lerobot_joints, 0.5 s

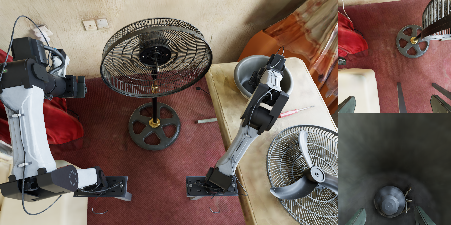R joints -31 133 106 -31 0 0, 494 -522 42, 45 -27 -85, -51 -86 0, 60. L joints 14 78 99 -85 5 11, 273 283 302, 46 2 -89, 3 -100 0, 92. Camera -99 -42 842, 47 -1 -88, -1 -100 1
{"right_j1.pos": -30.8, "right_j2.pos": 133.2, "right_j3.pos": 106.2, "right_j4.pos": -31.2, "right_j5.pos": 0.0, "right_j6.pos": -0.3, "right_grip.pos": 66, "left_j1.pos": 13.9, "left_j2.pos": 77.8, "left_j3.pos": 99.3, "left_j4.pos": -85.0, "left_j5.pos": 5.2, "left_j6.pos": 10.9, "left_grip.pos": 100}

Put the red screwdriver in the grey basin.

{"right_j1.pos": -35.6, "right_j2.pos": 127.7, "right_j3.pos": 128.0, "right_j4.pos": -53.9, "right_j5.pos": -0.5, "right_j6.pos": 2.8, "right_grip.pos": 66, "left_j1.pos": 13.9, "left_j2.pos": 77.8, "left_j3.pos": 99.3, "left_j4.pos": -85.0, "left_j5.pos": 5.2, "left_j6.pos": 10.9, "left_grip.pos": 100}
